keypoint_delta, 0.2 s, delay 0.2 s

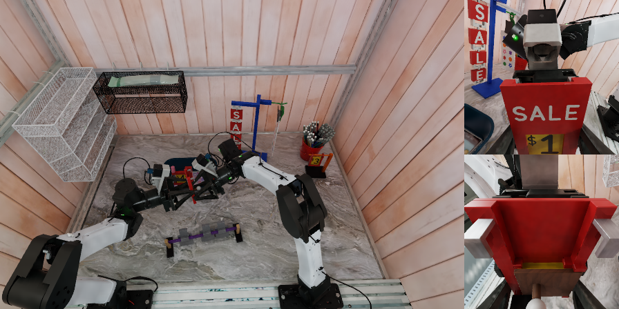R -128 687 405, -88 23 -42, -34 32 88, 61. L -148 662 406, 93 2 36, 35 -32 -88, 61. Camera 893, 0 77 64, 100 0 0

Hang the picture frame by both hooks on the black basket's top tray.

R500500500505495486494506513 L500501499498502505502500494
